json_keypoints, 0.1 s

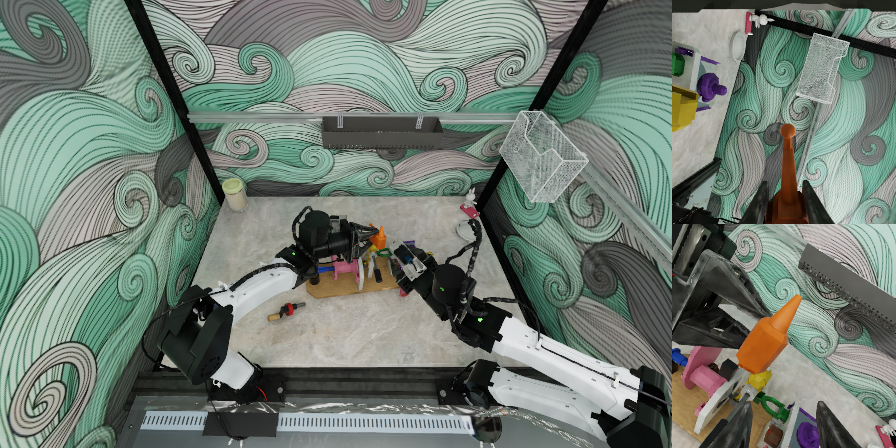R 269 -88 279, 88 44 -17, 46 -76 47, 46. L 324 -30 280, 38 -91 -16, 30 -4 95, 26. Camera -132 66 861, 65 1 -76, 1 -100 0
{"right": {"points": [162.6, -139.9, 299.2, 253.5, -62.7, 263.9, 283.8, -112.4, 294.5]}, "left": {"points": [278.2, 79.4, 298.9, 331.0, -30.7, 301.9, 317.3, -29.0, 258.2]}}

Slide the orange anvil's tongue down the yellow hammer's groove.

{"right": {"points": [147.8, -117.8, 299.0, 244.5, -39.6, 295.4, 269.7, -97.6, 313.9]}, "left": {"points": [280.5, 104.8, 284.3, 330.8, -4.3, 291.7, 325.3, -6.3, 272.5]}}
